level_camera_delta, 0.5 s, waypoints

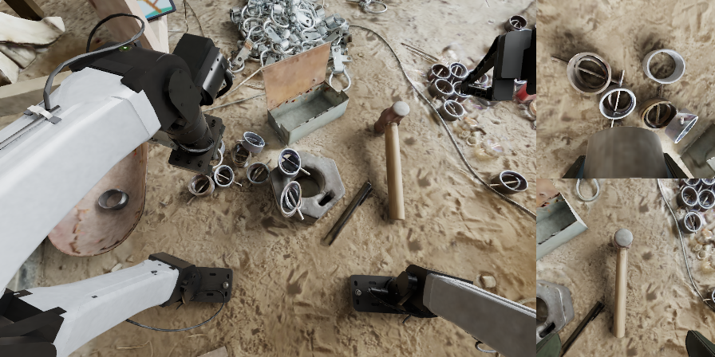R 309 235 228, 2 87 49, 100 -1 -2, 92. L -147 397 220, -12 97 19, 25 -16 96, 53. Camera 542, -4 92 39, 100 4 0

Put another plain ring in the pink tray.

R500500500 L365500512473571507459
